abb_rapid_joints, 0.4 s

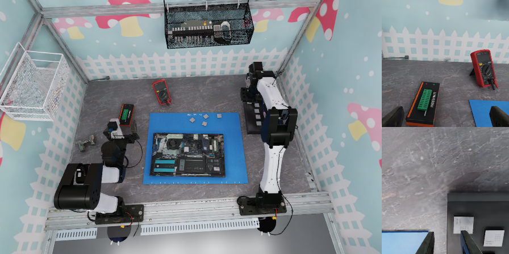R joints -2 134 121 -64 0 2, 510 -319 68, 22 -1 -97, -5 -100 0, 31. L joints -3 88 12 74 1 -4, 368 284 138, 100 -7 -5, -7 -99 8, 94. Camera -95 10 948, 47 -3 -88, -6 -100 0
T_ROB_R: MoveAbsJ [-1.8,133.9,120.7,-63.7,-0.2,1.6], vmax, fine, tool0;
T_ROB_R: g_MoveTo 31.0;
T_ROB_L: MoveAbsJ [-3.0,87.7,11.6,73.5,1.2,-4.3], vmax, fine, tool0;
T_ROB_L: g_MoveTo 93.6;

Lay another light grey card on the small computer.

T_ROB_R: MoveAbsJ [14.8,126.5,107.2,-58.2,2.8,15.0], vmax, fine, tool0;
T_ROB_R: g_MoveTo 43.9;
